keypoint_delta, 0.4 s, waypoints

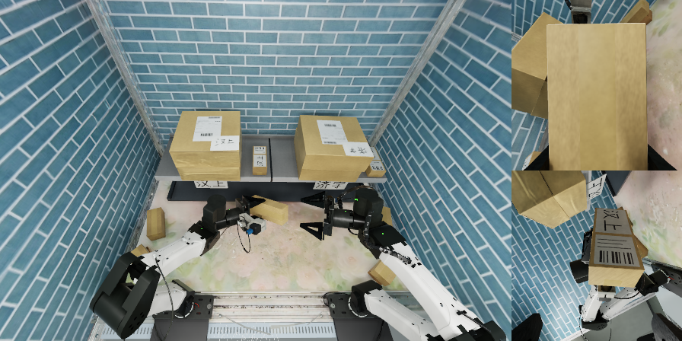R 166 603 325, -94 22 26, 8 89 -45, 93. L 35 668 377, 91 17 39, 6 85 -52, 62. Camera 881, 1 77 64, 100 -2 0

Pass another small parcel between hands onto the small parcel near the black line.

R501502499499495500501505500 L508483503504450518508515468
